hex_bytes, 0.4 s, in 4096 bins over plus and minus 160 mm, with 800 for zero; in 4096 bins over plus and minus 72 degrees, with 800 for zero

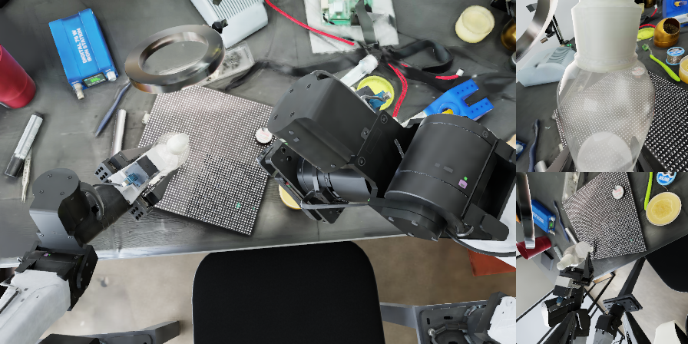R 25 520 143, -44 86 24, 65 50 -57, 47. L -158 701 210, 60 36 71, 63 32 -70, 50. Camera 820, 0 97 26, 100 0 0

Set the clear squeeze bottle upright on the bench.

8017FA7F380480080080C53F6B243D8408546CF8A0
